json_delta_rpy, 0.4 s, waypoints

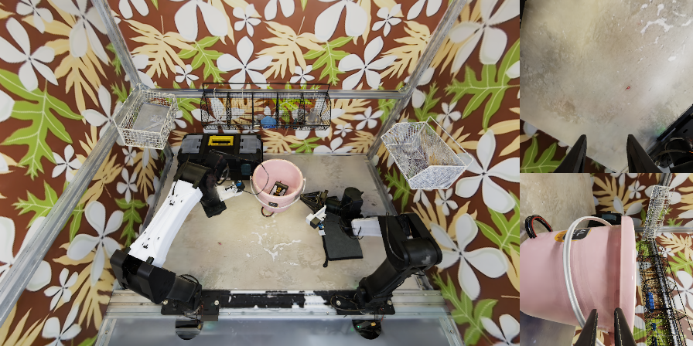R 354 -115 158, 43 90 -11, 8 8 99, 12. L 258 218 237, 18 -1 -98, -86 -49 -15, 36. Camera -117 66 894, 63 0 -78, 0 -100 0

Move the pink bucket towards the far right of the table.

{"right": {"position": {"x": 9.3, "y": -2.8, "z": -21.8}, "rotation": {"roll": -6.9, "pitch": -17.1, "yaw": -4.9}, "grip": 0.26}, "left": {"position": {"x": 15.7, "y": 71.1, "z": 19.2}, "rotation": {"roll": -10.7, "pitch": -6.5, "yaw": 29.9}, "grip": 0.40}}
